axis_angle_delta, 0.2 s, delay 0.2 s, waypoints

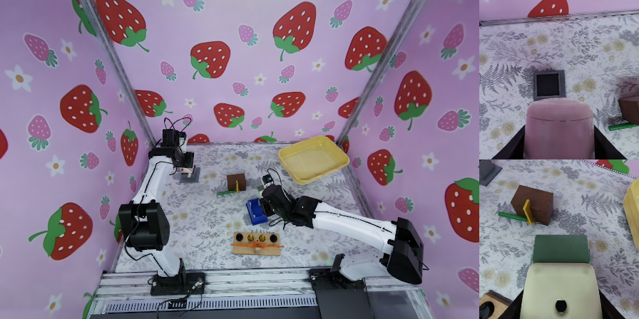R 270 -55 179, 68 20 -70, 35 -94 6, 55. L 452 305 212, 57 -4 -82, -9 -100 -1, 55. Camera -128 76 911, 64 -2 -77, -3 -100 0

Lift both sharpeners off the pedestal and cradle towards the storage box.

right position: -1.3 -10.0 2.0; rotation: -0.65 0.58 0.48 32.1; gripper: 4.5
left position: -6.3 -9.8 5.0; rotation: -0.30 0.01 -0.95 2.4; gripper: 4.4
